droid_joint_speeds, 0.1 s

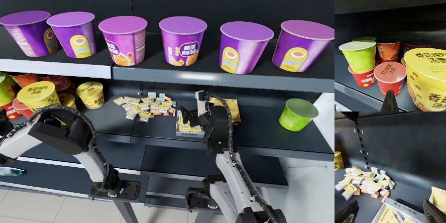R joints 12 37 25 7 -17 0, 278 -94 150, 87 48 -9, 48 -88 -2, 93. L joints 96 93 61 34 76 0, 119 606 196, 94 35 1, 35 -94 -3, 0. Camera -277 -49 657, 71 8 -70, 11 -99 0

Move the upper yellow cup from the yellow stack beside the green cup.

[0.87, 1.00, 0.32, 0.79, -0.01, 0.00, 0.00, -0.11, 0.22, 0.27, -0.01, 0.06, -0.05, 1.00]
